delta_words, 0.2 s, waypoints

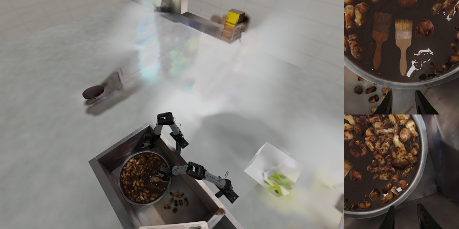R -231 1519 707, -37 91 -18, -44 0 90, 32. L -71 1587 431, -29 96 5, 17 0 99, 33. Camera 1447, 0 80 60, 100 0 0

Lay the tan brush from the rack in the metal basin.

R away 1 tipaway 0 open 1 L up 19 away 1 tipaway 1 tipleft 1 open 1
